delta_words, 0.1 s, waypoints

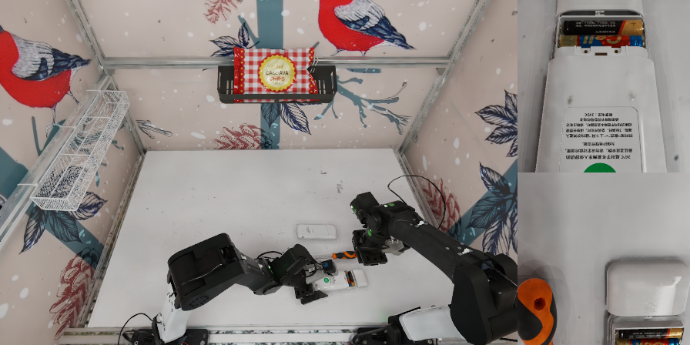R 313 810 338, 1 100 -3, 10 -3 -100, 16. L 193 872 290, 78 62 7, 9 1 -100, 79. Camera 885, 0 77 64, 100 0 0

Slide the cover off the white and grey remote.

R left 32 up 20 away 67 tipaway 1 cw 4 tipleft 3 open 1 L left 27 up 48 away 3 tipaway 1 tipright 1 open 1
